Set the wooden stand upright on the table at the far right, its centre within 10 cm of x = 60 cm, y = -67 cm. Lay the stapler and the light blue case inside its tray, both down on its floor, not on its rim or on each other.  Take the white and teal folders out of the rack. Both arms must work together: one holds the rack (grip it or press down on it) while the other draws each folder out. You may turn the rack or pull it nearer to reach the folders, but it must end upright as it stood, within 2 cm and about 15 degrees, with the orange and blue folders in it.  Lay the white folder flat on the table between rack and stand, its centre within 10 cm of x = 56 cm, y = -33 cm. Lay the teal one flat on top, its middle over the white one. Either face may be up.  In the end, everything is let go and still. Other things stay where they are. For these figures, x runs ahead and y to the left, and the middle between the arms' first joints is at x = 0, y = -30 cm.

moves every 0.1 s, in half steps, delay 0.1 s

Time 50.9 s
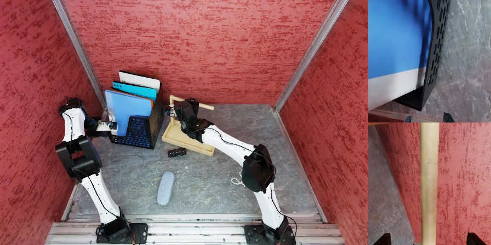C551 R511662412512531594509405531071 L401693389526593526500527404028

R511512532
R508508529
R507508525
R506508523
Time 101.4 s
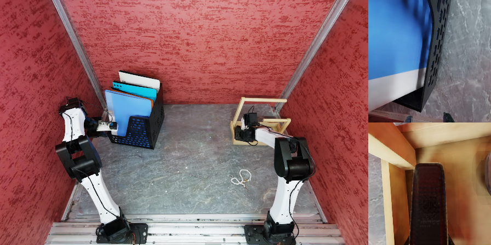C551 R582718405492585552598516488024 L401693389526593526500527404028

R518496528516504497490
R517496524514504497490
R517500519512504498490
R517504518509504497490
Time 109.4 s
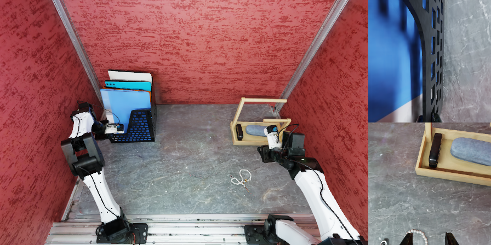C551 R590677358488572568599501517031 L404705394524593529510528404008

L523492480496470499500
L526492478494468500500
L529492475494470500500
L535490473492474501500
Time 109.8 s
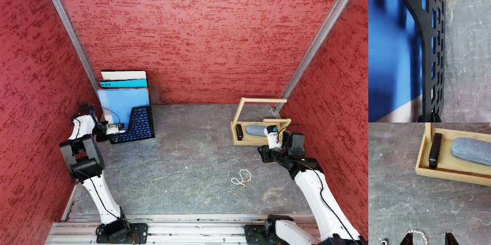C551 R590677358488572568599501517031 L405705393520592534523529407008

L540490469492476501500
L541490467492478501500
L545490463492476503500
L546490463492476503500
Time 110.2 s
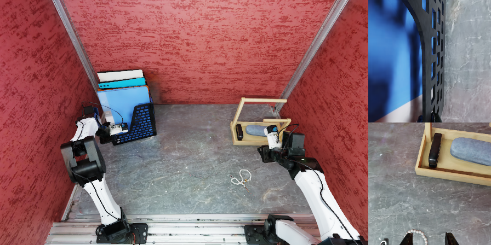C551 R590677358488572568599501517031 L409705391518592535532529410008

L548490462492474503500
L548488462492472503500
L549488464491470503500
L547488465491468505500
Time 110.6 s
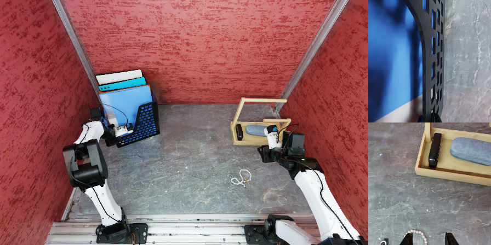C551 R590677358488572568599501517031 L417705388515592537543527414007

L545488465494466506500
L541488465494464508500
L537488466495464510500
L534488469493464511500
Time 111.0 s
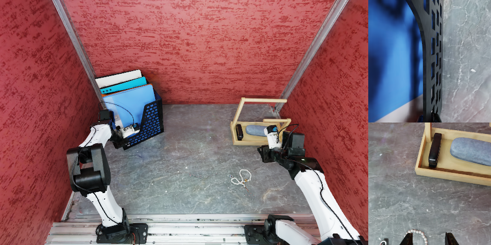C551 R590677358488572568599501517031 L426705385512592537555525420007

L531488472494462513500
L526488472494462513500
L524488473496460514500
L520488472495458516500
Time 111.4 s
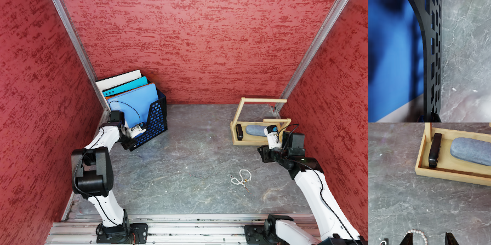C551 R590677358488572568599501517031 L435705384509593537564522427006

L518488473495458516500
L515488476496456518500
L512488475496456518500
L509488476496456520500
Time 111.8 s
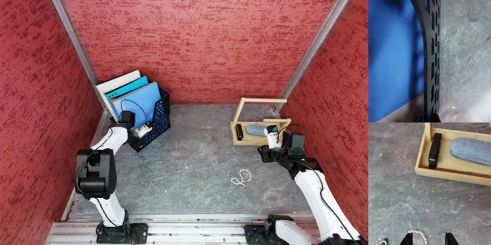C551 R590677358488572568599501517031 L443705383507593536573520434006

L505488477496454520500
L503488478495454523500
L502488480495454523500
L500488483494454525500
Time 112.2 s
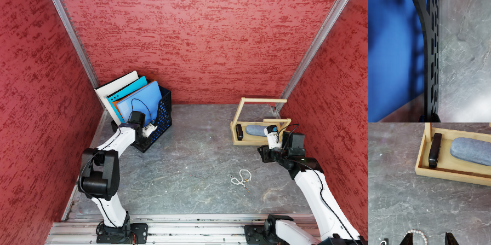C551 R590677358488572568599501517031 L452705383503593537583518447005

L498488488494454525500
L497492492493454528500
L493494492493454530500
L490496491491454530500
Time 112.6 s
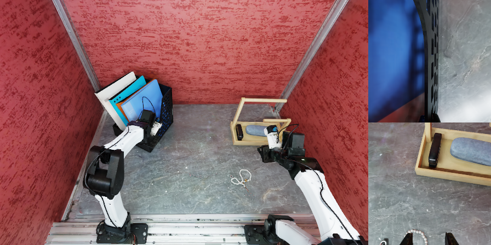C551 R590677358488572568599501517031 L460704385501593536590516458005

L487498487490452533500
L485498486490452533500
L480500484488452534500
L475502481487454536500
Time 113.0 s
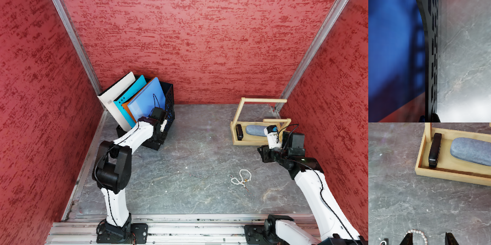C551 R590677358488572568599501517031 L468703388498594535594513470005

L472502480488454538500
L472502480486454539500
L469500479486454539504
L467500478486454539500
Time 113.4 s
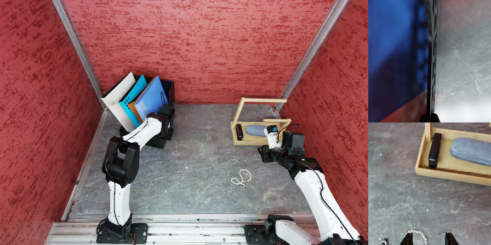C551 R590677358488572568599501517031 L475704392495594533598511483005

L464502474485454541500
L461502473483454544500
L459502474483456544500
L457504468482458546500
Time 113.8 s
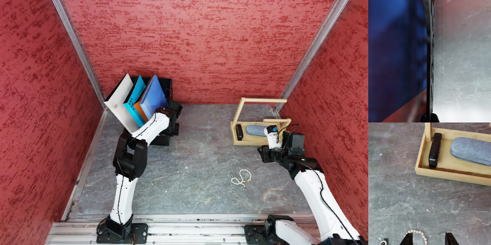C551 R590677358488572568599501517031 L481703397493595531600508499004

L452504464480466547500
L448506459480472547500
L438506449478480548504
L437506448479486550500
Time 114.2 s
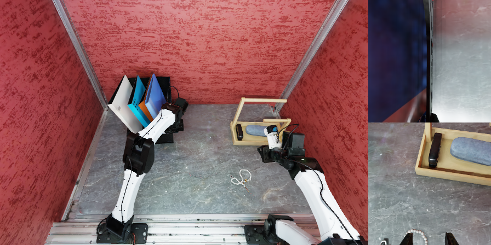C551 R590677358488572568599501517031 L486703402491595530599506511003

L437506448479488550500
L436508448479490550500
L436510450479492550500
L436510450479496550500
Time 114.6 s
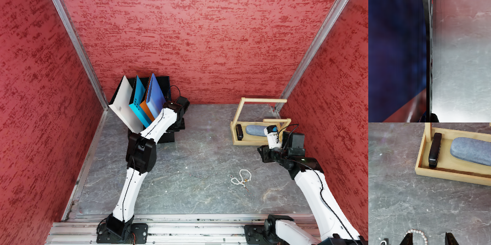C551 R590677358488572568599501517030 L487703403490595529599506514003

L437512452479498550500
L439514451481502549500
L438516449482506551500
L438518449482510551500
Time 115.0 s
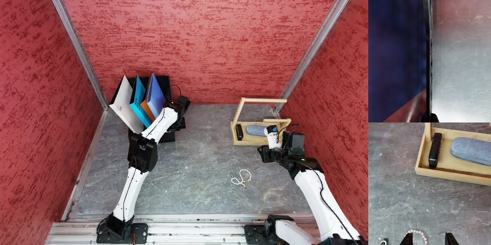C551 R590677358488572568599501517030 L488703404490595528599506515003

L438518449482510551500
L438518449482510551500
L437516448481510549500
L437516448481510549500
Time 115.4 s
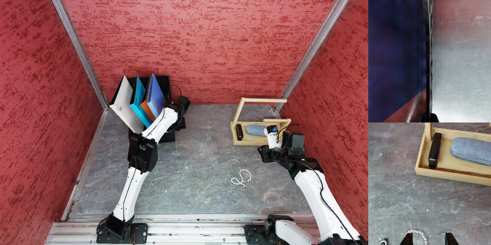C551 R590677358488572568599501517030 L488703404490595529599506515003

L437514448481510549500
L437508448480508547500
L441502451481506544500
L442502454483506542500
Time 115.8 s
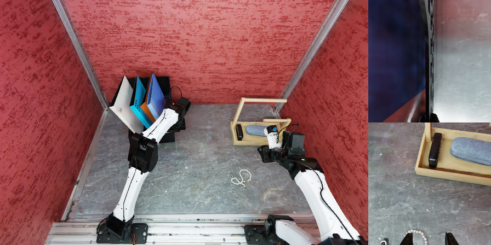C551 R590677358488572568599501517030 L487705404486595529599510513004

L445502456484504539500
L448502461484500533500
L450502464484498529500
L453502468488496525500
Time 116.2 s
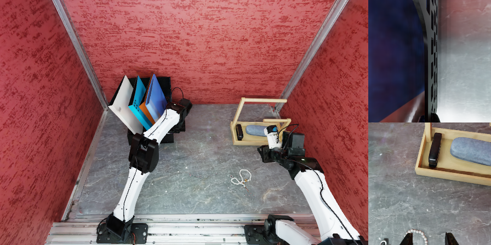C551 R590677358488572568599501517030 L486705402480594528598518509005

L459502472488494521504
L462502475489494518500
L465502478490492514500
L473502482493492509500
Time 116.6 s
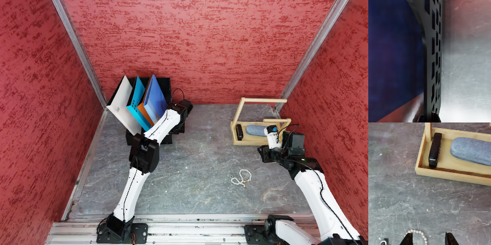C551 R590677358488572568599501517030 L484705400475593526597524507006

L481502488496492506500
L487502492497492503504
L490504495498494501500
L493504498
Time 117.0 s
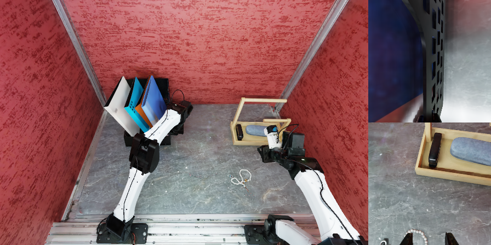C551 R590677358488572568599501517030 L481705398471593523596528507007

L498504501
L499504504
L501502504
L502502506
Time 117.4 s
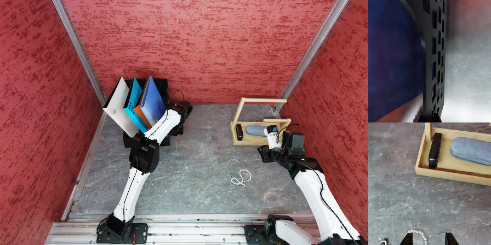C551 R590677358488572568599501517030 L481705397470593523595529508007

L502502506
L502502506
L502502506
L502502506
L504502505
L504502505
L506502504
L506502504
L506502504
L506502504
L503500503499500498514
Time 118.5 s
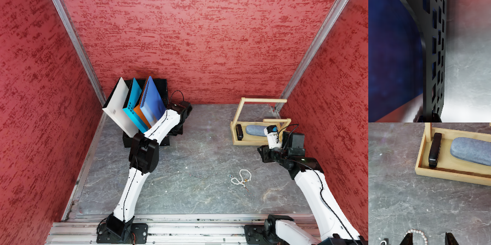C551 R590677358488572568599501517030 L480705397470593523595529508007

L502500499500502500500
L504500501
L516500499499506498490
L522496501501506497494
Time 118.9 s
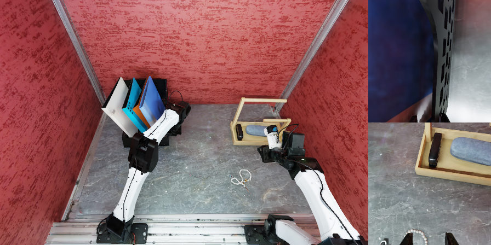C551 R590677358488572568599501517030 L478705397468592521595531510016

L522496501501506497494
L527494504501508496509
L531492504501508496509
R491502503 L535488503502508495506
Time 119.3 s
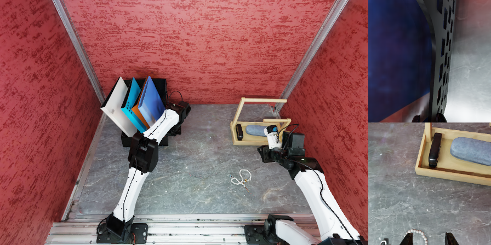C551 R590677358488572568599501517030 L477704397466592521594532511018

R479504505499502503500 L537490502504510494500
R453506512 L541486496507510496500
R435506520500506506500 L545472495511512494500
R450502521503508508500 L545468495510512492500
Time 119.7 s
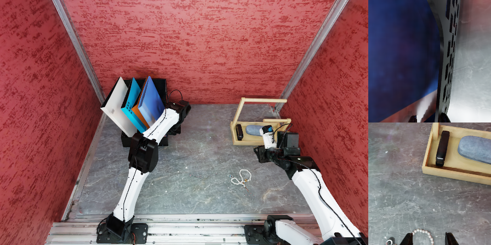C551 R582679358485574566598502521030 L477703397464591522593534511021

R452498527503514509500 L549452494516512492500
R447494531505516509500 L552442497520514491500
R428496536505514509500 L556436496522514490500
R451492530507514508500 L556448502519514489500
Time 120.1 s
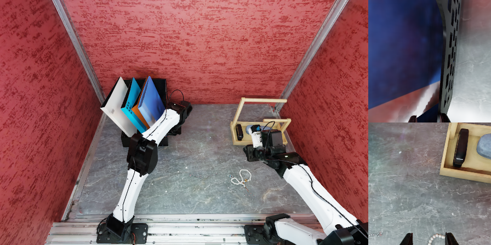C551 R572681360484575564598504520030 L477699395463589525593535511021

R456490532508516510500 L551450495519514487506
R448490535508518510500 L548454486519514487506
R426492538508514510500 L550448479521514487500
R447492531508512510500 L554450490522514484500
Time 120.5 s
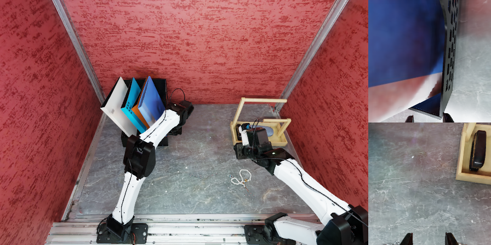C551 R560682364483575564598507518030 L478693391463588531593535510026

R454492531508516510500 L554448477524514479505
R446490533508516510500 L545454459525514474505
R424492537508514512500 L543452441524516473500
R445494530506512511500 L550452466524514473500
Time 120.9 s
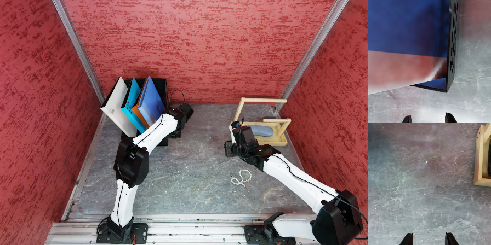C551 R549683367482575564598510516030 L477688382466586538594532510031

R451494530506514511500 L556450472528516469505
R446492533506514511500 L555458464525516468505
R424494537506512511500 L547462441523518469500
R444498528505510509500 L555460462520516472500
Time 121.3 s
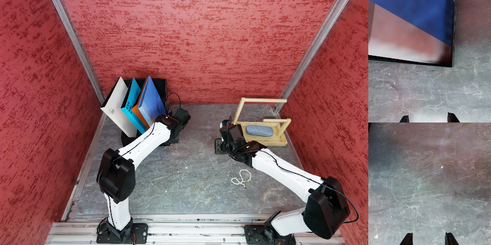C551 R539684370481574564598514513030 L476683374473584546596525510035

R446498527505512509500 L548452469524518471505
R442498528506514511500 L542454469522520473505
R423498535506512511500 L530454452523524475500
R445500525505510509500 L538454470519522476500
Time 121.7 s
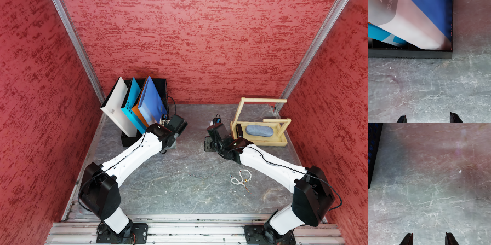C551 R527685373479573565598517511030 L474677366479582554598518510040

R450502526503512509500 L523448486523526481505
R447500529503512509500 L506450498523530488505
R427500534503512509500 L485448493525534492500
R445506523502510506500 L496448501522530490500
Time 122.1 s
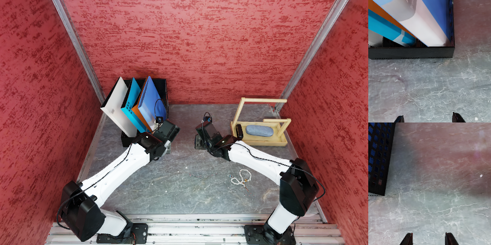C551 R519685376478572565597521510030 L470672362484577561599515507044

R448510520502510506500 L494446506523532486505
R446510523500512506500 L491454511521536487505
R431510528500512506500 L475458508521536487500
R450514519499510504500 L498456511521536487500
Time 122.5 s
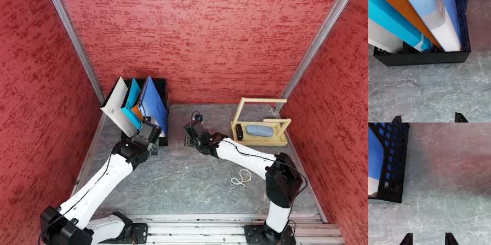C551 R505686380475570567596526508030 L456667359487573568599513504049

R453520516499510503500 L501452516524538483500
R451520519497512503500 L495454523521538482500
R435516527499512504500 L477454525523536480500
R451518517499510503500 L500452525524538483500
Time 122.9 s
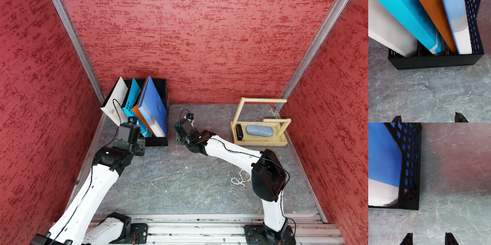C551 R494687384474569567595530506030 L445664359492570571600508503049

R462522511496510499500 L507450532524540483507
R465522514496510499500 L500446538523540481507
R456518519498510501500 L478442541525536481500
R470524512497508499500 L495440542526536485500
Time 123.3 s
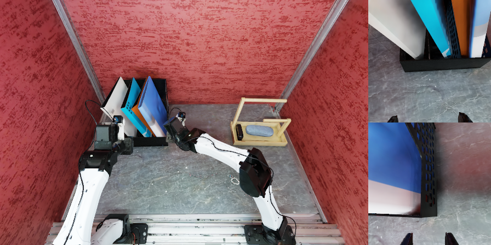C551 R485687386472569567594534504030 L434663359497569572600501502055

R483526506496508495500 L504428549530540483500
R493524504496508495500 L498418556530538483500
R493518509499508496500 L477412561532534483500
R498520507499506496500 L493422553530532488500
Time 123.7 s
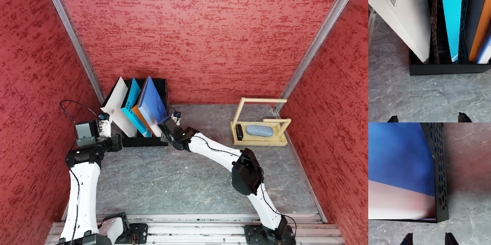C551 R481688387472569567594534503030 L426660362504568574600494501055

R501520504498506494500 L499426551526532489500
R507520502498506494500 L494426555525532487500
R507518502499506496500 L478420560525528485500
R507518502501506496500 L486432551521526488500
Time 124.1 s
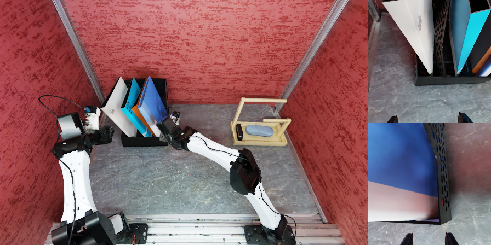C551 R480688387473570566594534503030 L417655367509565576599487500055

R507518502501506496500 L503436546519526489500
R507518502501504496500 L511438543520526491500
R505518502 L507438544521524493500
R505514502 L508444542519524493500
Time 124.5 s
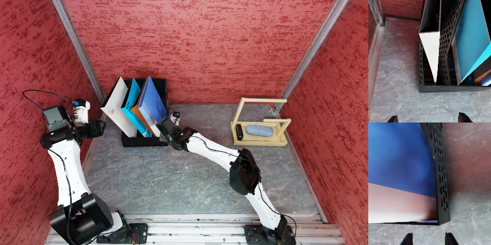C551 R480689387474569567594533501030 L409650372512563576598480501055

R504512501 L513450538520524495500
R502508499 L517452537520524495500
R500504500 L522454533520522497500
L520452533521522499500
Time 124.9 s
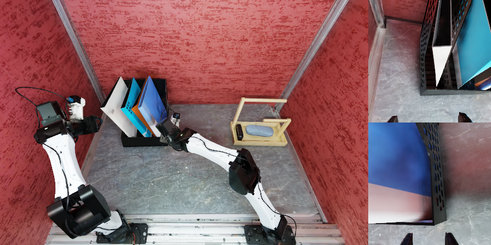C551 R481691387476570567595532501030 L406649374514563576597477501055

R499496503 L520452533521522499500
R499496503 L514452535520522497500
R498496501 L514454535520522497500
L520456533519522500500
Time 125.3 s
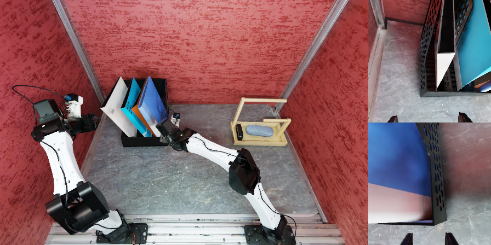C551 R481691387476570567595532501030 L404648375515563576597476501055

L527458529519522500500
L529458528522522501500
L529460528522522501500
L529460528522522501500
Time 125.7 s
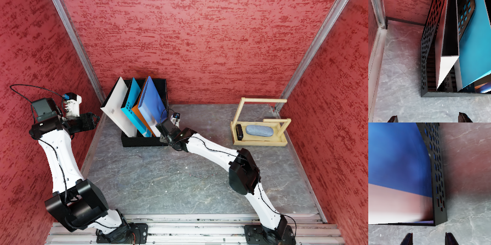C551 R481691387476570567595532501030 L404647375515563576597475502055

L529460528522522501500
L526462527520520502500
L520470523518516502500
L518480515513512500500
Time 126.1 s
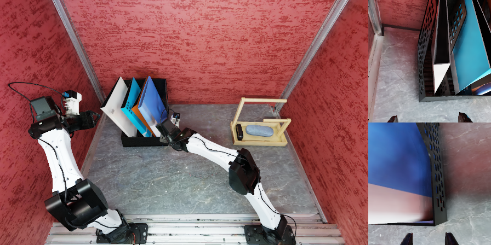C551 R481691387476570567595532501030 L406644377519559579597476495055

L513490508506508500500
L508498504
hold
hold
